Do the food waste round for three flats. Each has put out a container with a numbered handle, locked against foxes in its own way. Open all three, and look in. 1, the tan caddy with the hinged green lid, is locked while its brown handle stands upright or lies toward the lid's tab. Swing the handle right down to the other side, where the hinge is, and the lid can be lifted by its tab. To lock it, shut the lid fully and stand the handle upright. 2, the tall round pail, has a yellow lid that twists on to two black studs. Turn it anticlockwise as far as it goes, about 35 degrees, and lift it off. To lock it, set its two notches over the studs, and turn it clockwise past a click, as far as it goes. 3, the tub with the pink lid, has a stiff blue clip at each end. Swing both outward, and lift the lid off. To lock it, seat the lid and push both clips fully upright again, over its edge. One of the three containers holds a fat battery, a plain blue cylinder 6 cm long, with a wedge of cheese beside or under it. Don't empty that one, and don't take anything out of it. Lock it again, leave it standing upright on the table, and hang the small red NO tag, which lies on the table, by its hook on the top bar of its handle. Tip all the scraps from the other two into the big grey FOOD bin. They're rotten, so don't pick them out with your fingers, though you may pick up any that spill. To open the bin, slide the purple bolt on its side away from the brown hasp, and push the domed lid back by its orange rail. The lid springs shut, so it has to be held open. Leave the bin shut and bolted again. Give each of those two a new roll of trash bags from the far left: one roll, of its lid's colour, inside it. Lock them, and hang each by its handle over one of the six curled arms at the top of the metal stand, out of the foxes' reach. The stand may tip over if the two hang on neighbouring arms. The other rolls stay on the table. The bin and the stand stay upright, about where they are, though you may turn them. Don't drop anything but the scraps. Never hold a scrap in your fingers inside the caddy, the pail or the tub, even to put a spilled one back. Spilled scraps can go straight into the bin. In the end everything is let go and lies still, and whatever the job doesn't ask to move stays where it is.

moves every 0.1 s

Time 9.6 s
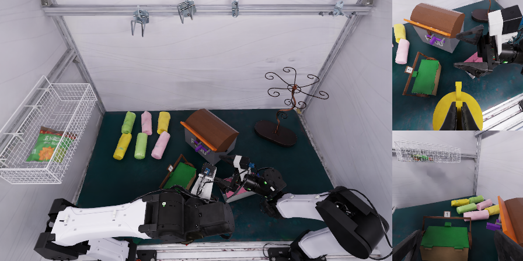C549 R517666351410488543543499590093 L505645317527564571592504461007

L470468506494513504494
L472466505495515502494
L477467504496515500494
L481464505499518498494
L486462506501521497494
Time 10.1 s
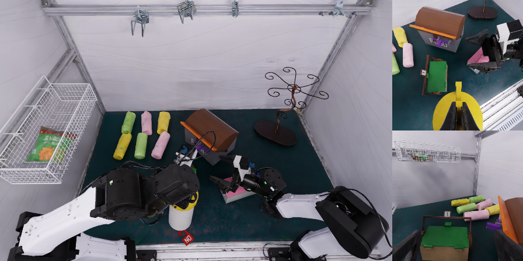C549 R517666351410488543543499590093 L493634321535569564587502451007

L493467504502519497494
L506465509506519494494
L517464515509518491494
L523461521512516489494
L531460529515515486494
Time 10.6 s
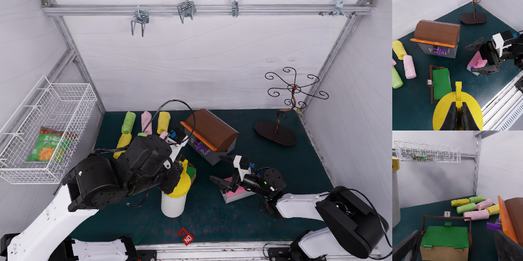C549 R517666351410488543543499590093 L488626326545567560579502439007

L538461534517513485494
L541464541517511485494
L539470535515510487494
L538480537513507488494
L537486538512506488494
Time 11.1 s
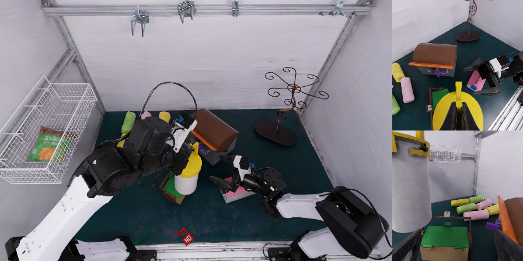C549 R517666351410488543543499590093 L496621339555555563574503433007

L537490543512504487494
L531486534511503488494
L530488531510503489494
L527489527510503489494
L525493527509502490494
